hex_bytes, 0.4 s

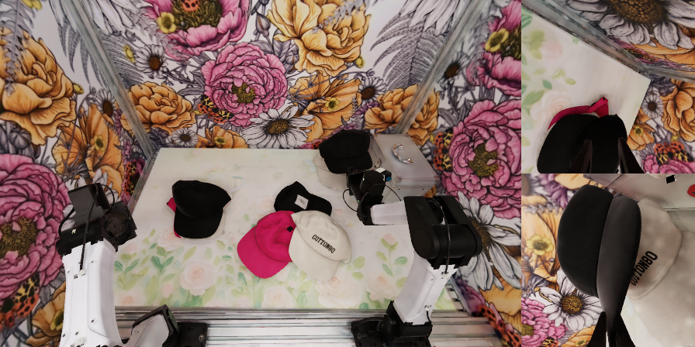R 354 672 584, 4 25 97, 29 93 -25, 8. L -386 585 320, -30 77 56, -36 -64 68, 26. Camera 795, 0 76 64, 100 0 0

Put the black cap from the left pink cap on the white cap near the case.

7AC8FD8618077FE7EAFFF800800800800800800B74
